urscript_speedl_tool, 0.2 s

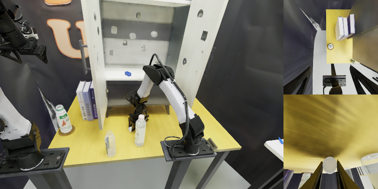R -25 659 630, -30 93 -23, 55 -3 -83, 31. L -452 189 535, -5 89 45, 99 -2 14, 92. Camera 683, 4 52 85, 100 -7 0

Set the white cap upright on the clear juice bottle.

speedl(in_tool([-0.054, -0.007, -0.079, 0.09, 0.07, -0.20]), a=5) # right
rq_move(255) # right
speedl(in_tool([0.000, 0.000, 0.000, 0.00, 0.00, 0.00]), a=5) # left
rq_move(0) # left
